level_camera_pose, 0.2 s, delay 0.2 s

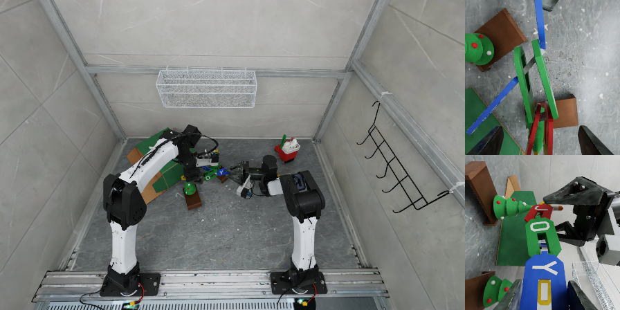R -4 732 522, -100 1 7, -1 -100 1, 43. L -129 724 500, 26 96 6, 22 0 -98, 74. Camera 876, 2 76 65, 100 -2 0
R499683380400501507499400501043 L468681375526596506522500402074

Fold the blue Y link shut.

R499683380400501507499400501000 L468683376527596506522501402074
